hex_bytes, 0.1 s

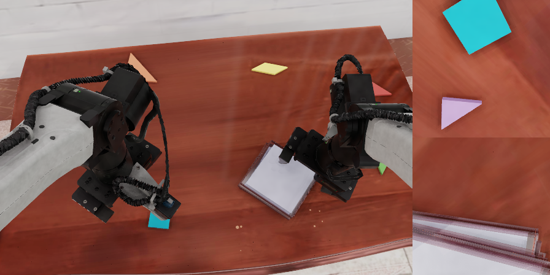R 188 670 276, -23 97 12, 83 26 -50, 93. L -137 618 227, 0 100 0, -56 0 -83, 93. Camera 705, 0 89 46, 100 0 0

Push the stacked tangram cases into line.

80080080080080080000A800800800800800800002
